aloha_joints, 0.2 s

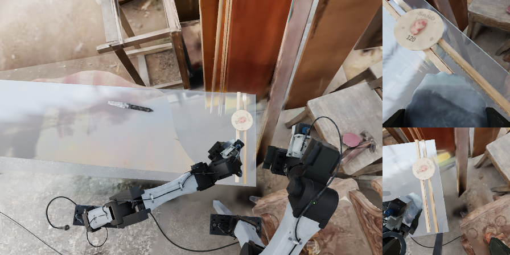R joints -19 82 110 -91 -4 -11, 270 -359 325, 45 -7 -89, -13 -99 2, 92. L joints -65 131 101 -17 -18 -18, 296 -237 64, 55 -45 -71, -64 -77 -1, 81. Camera 188 -87 1048, 19 1 -98, 6 -100 0
[-1.135, 2.291, 1.760, -0.302, -0.310, -0.314, 0.87, -0.330, 1.430, 1.913, -1.586, -0.078, -0.189, 0.99]

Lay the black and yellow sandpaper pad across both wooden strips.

[-1.174, 2.457, 2.071, -0.433, -0.272, -0.317, 0.85, -0.330, 1.430, 1.913, -1.586, -0.078, -0.189, 1.00]
